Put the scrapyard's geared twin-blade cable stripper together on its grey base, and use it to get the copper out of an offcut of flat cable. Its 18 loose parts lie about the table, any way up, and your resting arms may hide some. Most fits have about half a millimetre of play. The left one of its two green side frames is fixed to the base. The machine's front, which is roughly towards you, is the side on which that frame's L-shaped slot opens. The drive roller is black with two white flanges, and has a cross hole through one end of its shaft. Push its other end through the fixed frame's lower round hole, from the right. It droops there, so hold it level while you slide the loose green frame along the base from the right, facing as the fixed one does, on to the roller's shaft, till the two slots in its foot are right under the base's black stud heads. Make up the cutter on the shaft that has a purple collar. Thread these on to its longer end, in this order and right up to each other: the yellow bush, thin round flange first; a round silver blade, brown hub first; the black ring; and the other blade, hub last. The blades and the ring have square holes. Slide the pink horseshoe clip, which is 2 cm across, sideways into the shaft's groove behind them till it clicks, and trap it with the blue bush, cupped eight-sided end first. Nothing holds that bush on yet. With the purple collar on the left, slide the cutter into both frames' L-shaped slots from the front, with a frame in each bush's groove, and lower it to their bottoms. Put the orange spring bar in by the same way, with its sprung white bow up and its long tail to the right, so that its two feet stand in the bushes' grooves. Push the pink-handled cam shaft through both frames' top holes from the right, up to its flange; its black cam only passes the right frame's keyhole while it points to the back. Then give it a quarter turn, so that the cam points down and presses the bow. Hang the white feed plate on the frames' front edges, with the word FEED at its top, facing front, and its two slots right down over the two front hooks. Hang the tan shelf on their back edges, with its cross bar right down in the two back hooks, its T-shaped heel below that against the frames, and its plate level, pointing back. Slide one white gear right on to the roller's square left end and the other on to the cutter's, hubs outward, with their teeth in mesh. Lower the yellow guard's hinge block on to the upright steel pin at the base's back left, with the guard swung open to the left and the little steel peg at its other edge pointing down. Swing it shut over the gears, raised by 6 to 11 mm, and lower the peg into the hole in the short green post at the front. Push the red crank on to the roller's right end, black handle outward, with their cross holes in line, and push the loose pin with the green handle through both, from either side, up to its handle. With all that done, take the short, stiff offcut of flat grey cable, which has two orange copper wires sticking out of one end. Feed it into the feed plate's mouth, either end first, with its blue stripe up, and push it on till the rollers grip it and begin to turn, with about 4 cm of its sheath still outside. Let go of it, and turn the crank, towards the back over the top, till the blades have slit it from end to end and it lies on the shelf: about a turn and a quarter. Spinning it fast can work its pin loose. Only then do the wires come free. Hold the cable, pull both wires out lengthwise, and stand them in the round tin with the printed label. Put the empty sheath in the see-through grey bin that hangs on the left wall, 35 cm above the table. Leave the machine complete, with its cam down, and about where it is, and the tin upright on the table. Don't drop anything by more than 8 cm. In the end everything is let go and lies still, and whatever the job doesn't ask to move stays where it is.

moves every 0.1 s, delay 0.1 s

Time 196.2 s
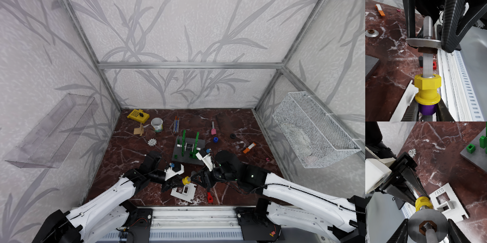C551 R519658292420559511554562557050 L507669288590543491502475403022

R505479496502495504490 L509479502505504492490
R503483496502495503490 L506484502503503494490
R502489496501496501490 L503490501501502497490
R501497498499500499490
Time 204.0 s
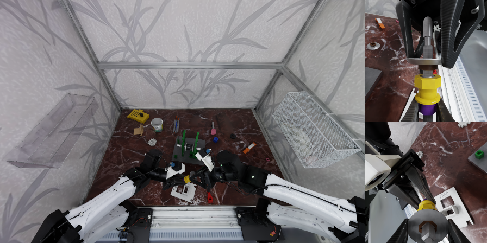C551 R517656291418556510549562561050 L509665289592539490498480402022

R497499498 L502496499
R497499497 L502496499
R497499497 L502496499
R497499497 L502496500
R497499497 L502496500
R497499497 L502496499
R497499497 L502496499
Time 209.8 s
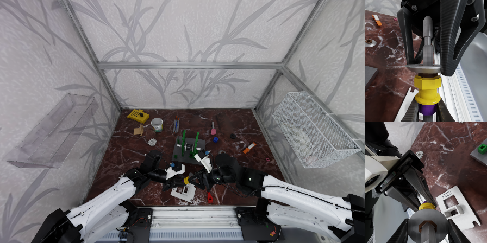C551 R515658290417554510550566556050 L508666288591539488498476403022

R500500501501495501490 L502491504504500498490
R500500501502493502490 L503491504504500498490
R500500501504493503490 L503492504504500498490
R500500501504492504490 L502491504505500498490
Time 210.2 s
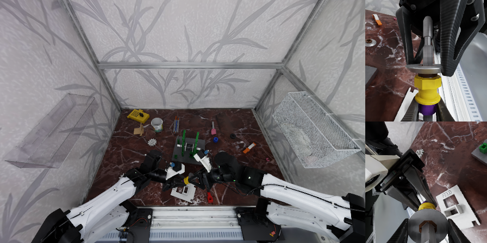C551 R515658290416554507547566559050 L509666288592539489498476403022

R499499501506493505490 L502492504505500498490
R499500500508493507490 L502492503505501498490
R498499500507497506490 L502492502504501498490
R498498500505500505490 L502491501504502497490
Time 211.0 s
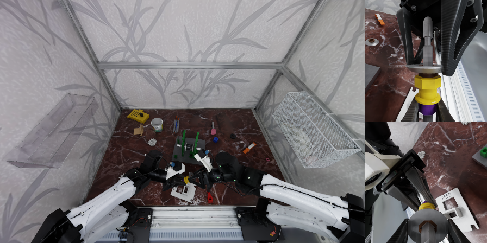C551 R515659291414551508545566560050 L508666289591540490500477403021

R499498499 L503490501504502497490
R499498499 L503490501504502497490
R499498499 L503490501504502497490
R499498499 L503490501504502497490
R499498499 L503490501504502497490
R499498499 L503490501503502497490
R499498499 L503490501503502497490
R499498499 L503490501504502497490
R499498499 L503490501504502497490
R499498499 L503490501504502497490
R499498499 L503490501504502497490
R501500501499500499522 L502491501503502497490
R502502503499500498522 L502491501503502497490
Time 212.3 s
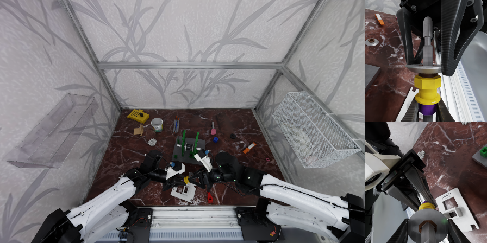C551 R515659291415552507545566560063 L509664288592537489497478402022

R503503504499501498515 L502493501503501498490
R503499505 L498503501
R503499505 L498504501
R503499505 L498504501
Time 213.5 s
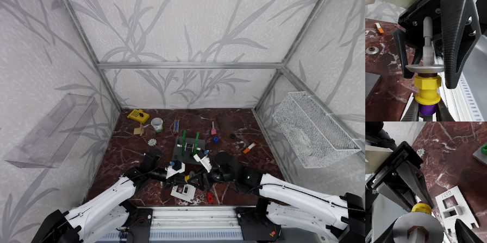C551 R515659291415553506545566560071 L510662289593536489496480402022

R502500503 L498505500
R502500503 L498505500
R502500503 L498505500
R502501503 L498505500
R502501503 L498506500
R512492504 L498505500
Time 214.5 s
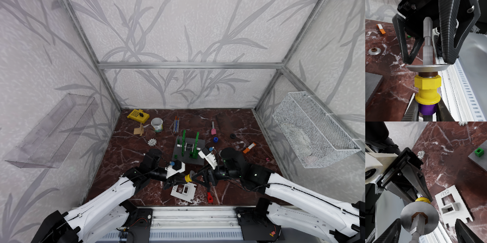C551 R524652295416553510548566558071 L510662289593536490497482402022

R532473499500497498500 L498507499498500502490
R523480510501498497491 L498507499497500502490
R514485520502499497491 L498507499497500502490
R507492523502500497495 L498507499497499503490
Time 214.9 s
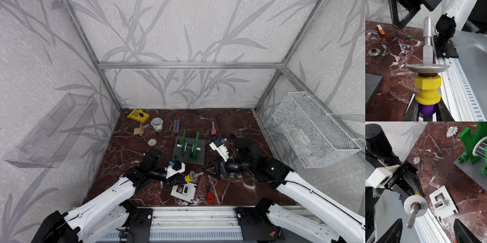C551 R532645300417555514551564558063 L510662289593535490496482402022

R504497528502501496500 L498507499497499503490
R502497532504502497500 L498507500497499503490
R502495539505503497500 L498507500497499503490
R501495531505502498500 L498507500497499503490
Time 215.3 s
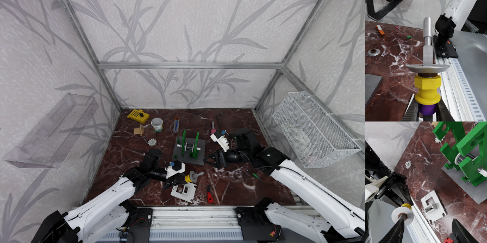C551 R534646311422560517558560555063 L510662289593535490496482402022

R503497532506503497500 L498507500497499503490
R506499535506503497500 L498507500497499503490
R508501542506505496500 L498507500497499503490
R507501535505504496500 L498506501
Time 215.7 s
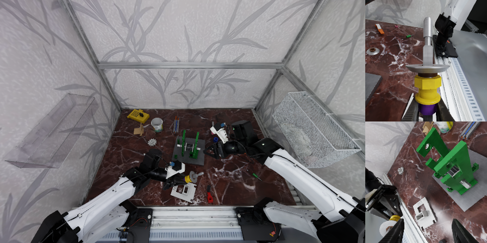C551 R536647323425562522563557553063 L509663288593536489496481402022

R508503533505504495500 L499504501
R511504535505504494500 L500503501
R515508540505505493500 L500503501
R512507532504504494500 L500503502
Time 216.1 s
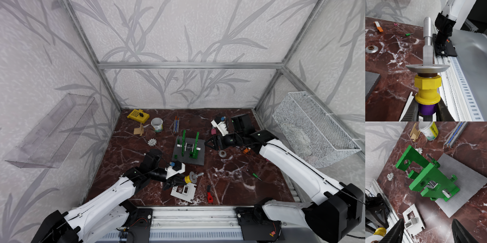C551 R540649334430566528569551551063 L509663288592537489496480402022

R514510529504504492500 L499503502
R517512530504504491500 L499503502
R521515535503505489500 L500503502
R518513529502504491500 L500503501
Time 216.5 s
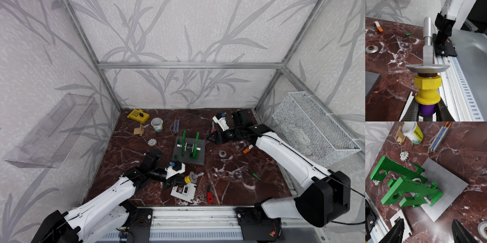C551 R545654343438571532576545548063 L509663288592537489496480402022

R519515526502503491500 L500503502
R522516525502503490500 L500503502
R526519529501504489500 L500503502
R521515525501503490500 L499503502
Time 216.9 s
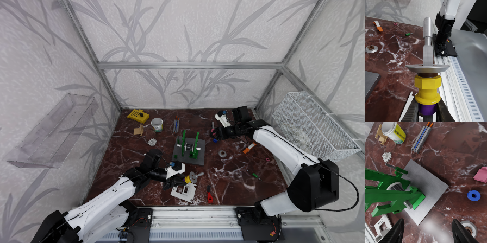C551 R552659352446577534582537544063 L509663288592537489496480402022

R522517523501503490500 L499502502
R525518522500503489500 L500503502
R530521525500503488500 L500502502
R525518520499503490500 L500502502
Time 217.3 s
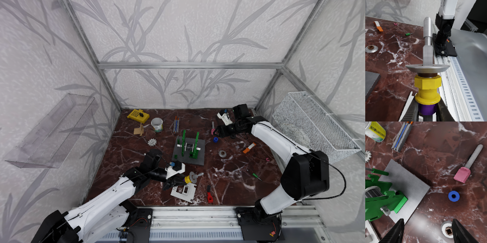C551 R560665359456583535587529541063 L509663288592537489496480402022

R525519518499502490500 L500502502
R527520517498502490500 L500503502
R531523520498502489500 L499503502
R527520516498502490500 L499503502
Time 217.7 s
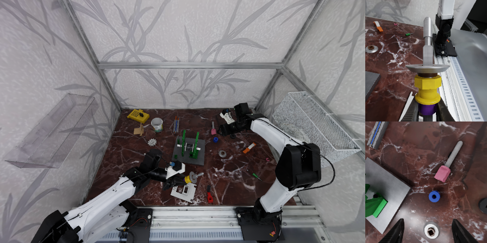C551 R569671365465587534590521537063 L509663288592537489496480402022

R527521513497501490500 L500503502
R528521513497501490500 L500503501
R533524515496501489500 L500503502
R528521511497501491500 L499503502
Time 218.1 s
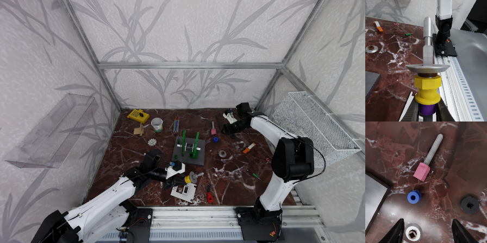C551 R579679370475592531593513534063 L509663288592537489496480402022

R527521508496501491500 L500503502
R524519506496500492500 L500503502
R524518508496500492500 L500503502
R522518506496500493500 L499503502
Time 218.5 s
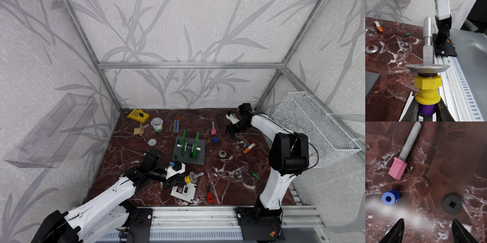C551 R586684372482594529594508533063 L509663288592537489496480402022

R517514503497500494500 L499503502
R512511501497500495500 L500503502
R510509501498500496500 L500503501
R509509502498500497500 L500503501
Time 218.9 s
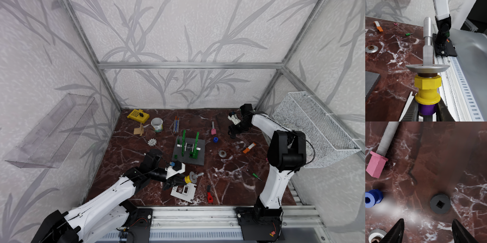C551 R591687373487596526594504533063 L509663288592537489496480402022

R510510501498500497500 L499503502
R509510502498500497500 L499502502
R508510501498500497500 L500503502
R508509502498500497500 L500503501
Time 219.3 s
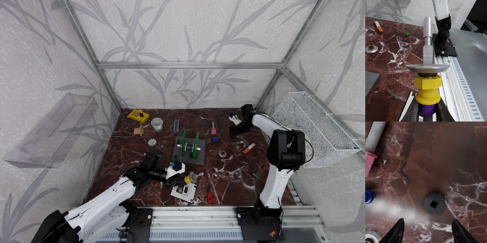C551 R593689373489596525594502533063 L509663288592537489496480402022

R505507501 L500502502
R504505501 L499502502
R502504500 L499502502
R501504500 L500503502
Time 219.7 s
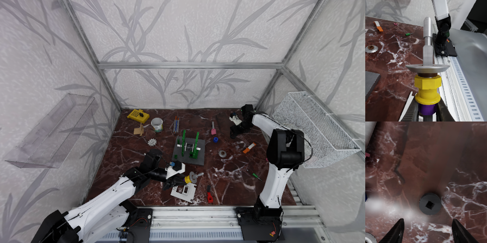C551 R595690374490596525594501534063 L509663288592537489496480402022

R501504500 L500502501
R501504500 L500502502
R500504500 L500502502
R500503499 L500502502
L500502502
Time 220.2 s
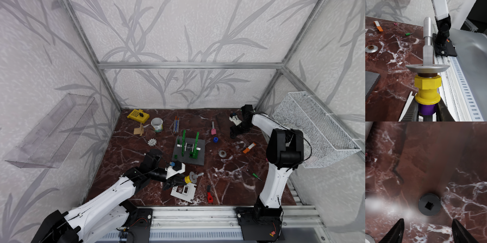C551 R595691374491597524594501533063 L509663288592537489496480402022

L500502502
L500502502
L500502502
L500502502
L500502502
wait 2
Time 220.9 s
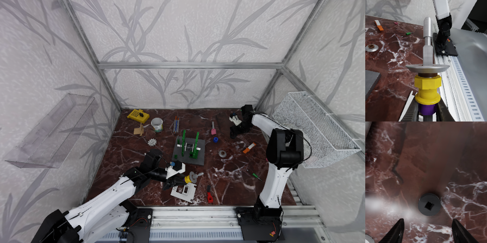C551 R595691374491597524594501533063 L509664288592538489497479402022

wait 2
R499508502501501501491
R499514504502502501491
R500519505503502502495
R499516504502502502500
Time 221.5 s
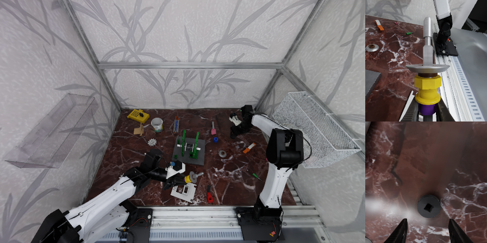C551 R595693374491596525594501533054 L509664289592538489497480402022

R499514506502502502500
R499510507503502502500
R499511506503502502500
R499512504502501502500
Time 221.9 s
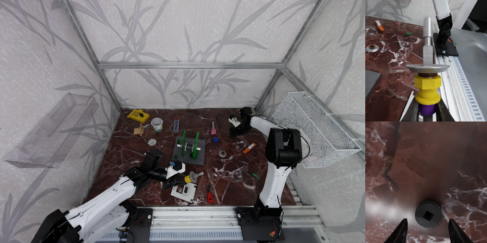C551 R595697375491596527595500532054 L509663289592537489497480402022

R499512504
R498512504
R498511503
R498509502
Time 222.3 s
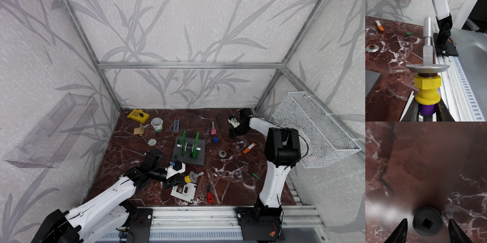C551 R595699376491596527595500532054 L509663289592537489497480402022

R498506501
R498504500
R498504500
R498504500
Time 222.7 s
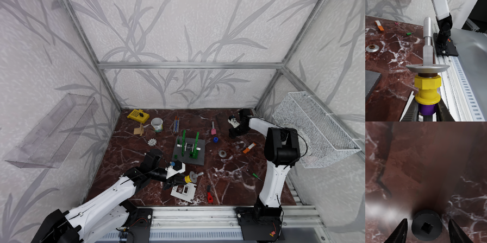C551 R595699377491596528595500532054 L509663289592537489497480402022

R498504499
R498504499
R498504499
R498504499
R498504499
R498503499
R498502500
hold
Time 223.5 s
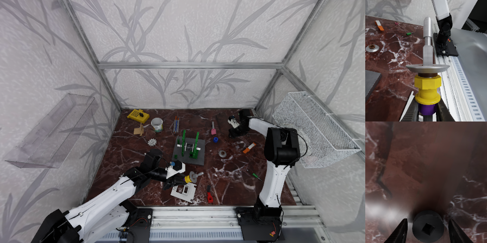C551 R595700376490596528595501531054 L509663289592537489497480402022

hold
R500500500500500500475
R500500500500500500475
R501500500500500500487
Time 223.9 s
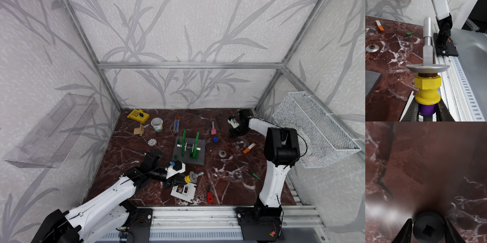C551 R594700377489595528595501531039 L509663289592537489497480402022

R501500500500500500492
R501500500500500500492
R501500500500500500491
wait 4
R500490499
R500481499
R500473499
R500466500
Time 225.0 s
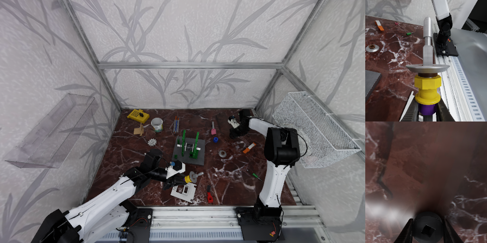C551 R594700376489596526595503531039 L509664289592537489497480402022

R500467503
R500471503
R500475502503500499490
R500476503504500499490
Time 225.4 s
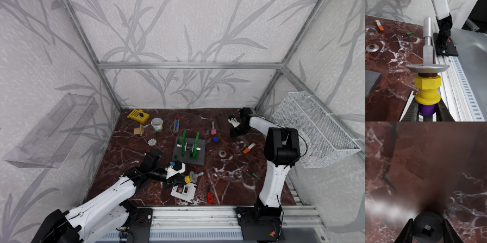C551 R594698375489597524595503531039 L509664289592537489497480402022

R500476505505500499490
R500475506505500499490
R500475506505500499490
R500475506505500499490
R501475506505500499490
R500475506505500499490
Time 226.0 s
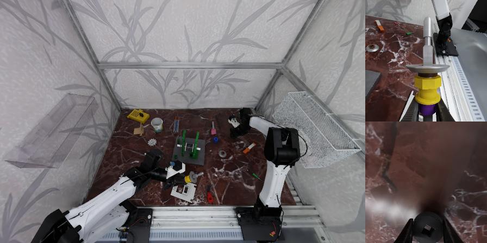C551 R594698375489597523595503531039 L509664289592537489497480402022

R500478507505500499490
R501483505504500499490
R500485504503500499490
R500486503503500499490
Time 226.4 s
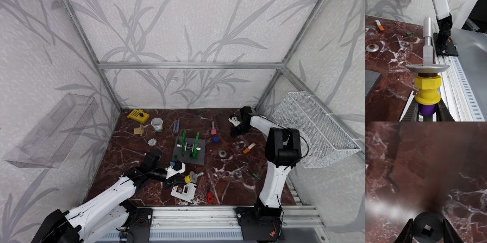C551 R594695375489596525595503531039 L509664289592537489497480402022

R500486503503500499490
R500486504503500499490
R501486504503500499490
R500486504503500499490
R500486504503500499490
R500486504503500499490
R501486504503500499490
R500486504503500499490
R501487504503500499490
R501488503503500499490
R500489503
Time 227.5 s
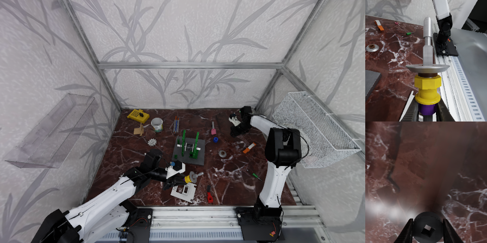C551 R594694376489596526595503531039 L509664289592537489497480402022

R500489503
R500489502
R500490502
R500490502
R501490502
R500491502
R500491502
R500491502
R500491502
R500491502
R500492502
R500495501
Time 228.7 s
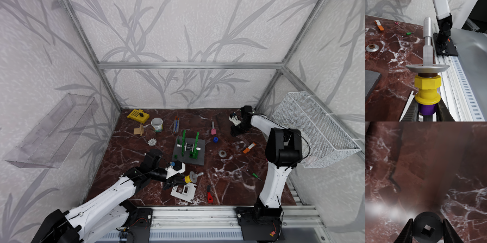C551 R595692376489596528595502531039 L509664289592537489497480402022

R501498501
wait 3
R486491494501493502490
R472482488502486505490
R454470478504477508490
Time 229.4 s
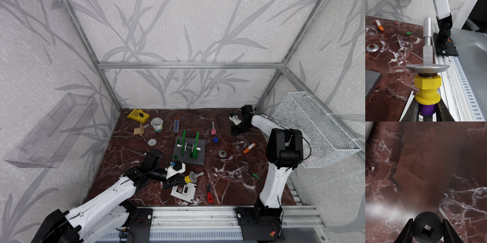C551 R594690376489595529594501533039 L509664289592537489497480402022

R438465468505469511490
R432466458505465513490
R433469454504463514490
R437471449504463514490
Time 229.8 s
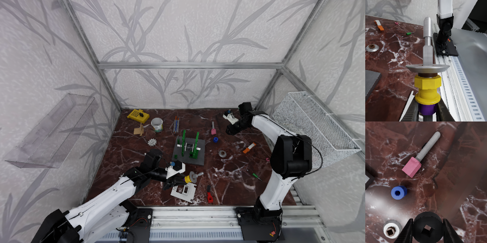C551 R576675367471590531580505559039 L509664289592537489497480402022

R439471446505463514490
R442472441506463515490
R444471439507463516490
R448471436507463516490
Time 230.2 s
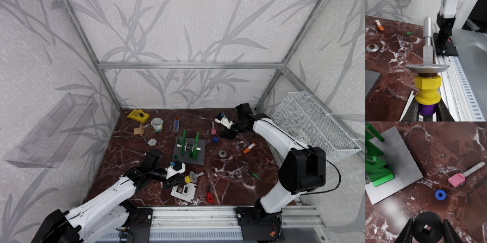C551 R559663352451583525554507584039 L509664289592537489497480402022

R451471434508463517490
R455472430508463517490
R458473427508463518490
R463473424509464519490
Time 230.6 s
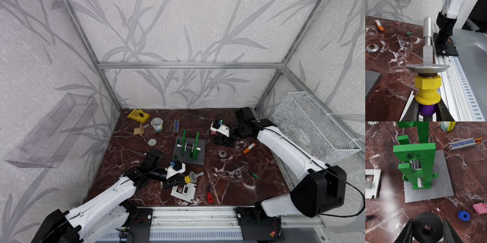C551 R546652333433572515522501598039 L509664289592537489497480402022

R467474422509464520490
R473475421509465520490
R477475422509465521490
R483480430507469519490
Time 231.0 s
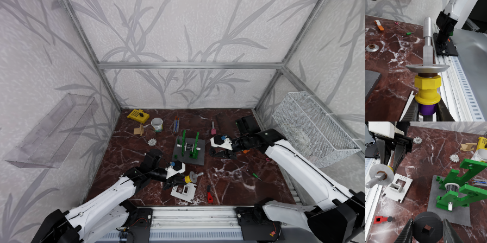C551 R538641310419559499489487599039 L509664289592537489497480402022

R488484438505472518490
R487496456502480513490
R484506469499486510490
R481514482497491506490
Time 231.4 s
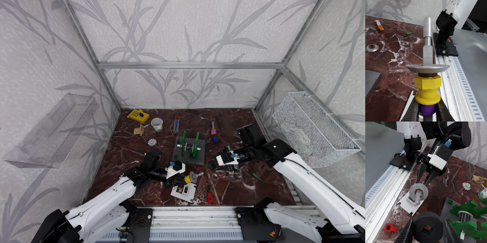C551 R534638294414548484470476592039 L509664289592537489497480402022

R479516492497495505490
R484511498497497504490
R490507500497499503490
R494504501498499502490
